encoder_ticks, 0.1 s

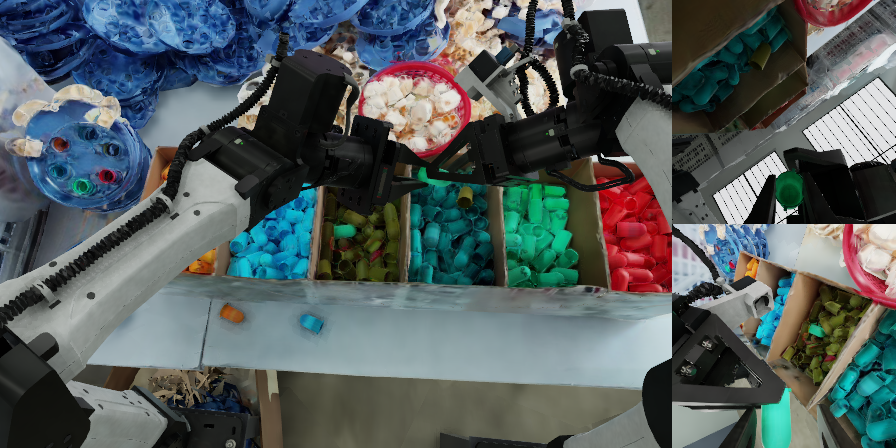R joints 8 104 94 -74 -51 -12, 332 -83 273, -4 78 -62, 36 -57 -74, 43. L joints -30 94 72 -19 38 -110, 330 -54 268, 20 -83 -52, 81 -16 57, 19. Camera 60 1 777, 36 7 -93, 9 -99 -4
2136,3227,3118,1203,1465,1915,43,1704,3119,2868,1831,2483,796,19

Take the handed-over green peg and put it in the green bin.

2139,3202,3104,1208,1471,1912,37,1704,3119,2868,1831,2482,796,16
